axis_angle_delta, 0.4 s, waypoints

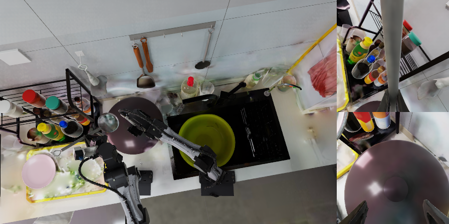R 272 218 204, 29 55 -79, 87 -50 -3, 81. L 164 389 387, 55 80 -24, 70 -29 65, 11. Camera -4 11 1423, 26 2 -97, 0 -100 -2

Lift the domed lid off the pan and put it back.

right position: 0.8 0.4 -2.0; rotation: -0.73 -0.12 -0.67 2.4; gripper: 8.2
left position: -0.1 0.1 -0.1; rotation: -0.42 0.31 0.85 0.7; gripper: 0.0
